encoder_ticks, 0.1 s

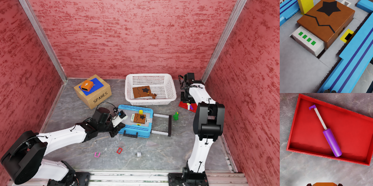R joints -4 114 93 -52 15 4, 445 -377 111, 27 -28 -92, -21 -95 23, 23. L joints -35 80 36 2 19 16, 265 45 103, 38 -67 -63, -87 -49 0, 0. Camera -135 -45 882, 64 -1 -77, 1 -100 1
2006,3345,3108,1461,2215,2098,23,1646,2961,2457,2076,2263,2229,0

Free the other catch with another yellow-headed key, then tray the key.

1950,3414,3189,1390,2154,2051,13,1644,2975,2446,2046,2248,2227,0
